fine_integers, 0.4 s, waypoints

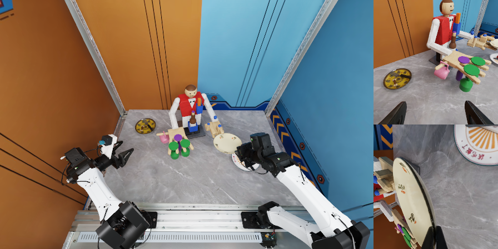R 267 -192 202, 58 31 -75, -69 -31 -66, 5. L 249 339 284, 80 -55 -24, -57 -82 -1, 71. Camera -123 55 885, 64 1 -77, 0 -100 -1
26691,-19249,20194,-20870,13327,-4617,451,24923,33948,28394,21258,-6689,16612,7114

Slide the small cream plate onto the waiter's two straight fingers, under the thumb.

28063,-18715,20048,-20800,13158,-4630,0,24922,33945,28390,21262,-6671,16588,7084
